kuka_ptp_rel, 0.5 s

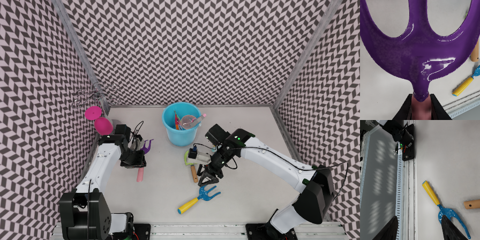R joints 42 92 81 -68 -43 -34, 160 -5 198, -37 60 -71, 89 -1 -47, 58. L joints 1 78 62 -66 19 4, 252 252 134, 12 -33 -94, -10 -94 32, 23. Camera -106 69 884, 64 1 -77, 0 -100 -1

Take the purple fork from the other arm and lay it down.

R: PTP_REL {A1 6.54, A2 3.72, A3 2.94, A4 -1.30, A5 9.44, A6 -3.02}
R: GRIP(57.8)
L: PTP_REL {A1 0.59, A2 2.35, A3 -7.13, A4 8.39, A5 -11.67, A6 -0.81}
L: GRIP(0.0)
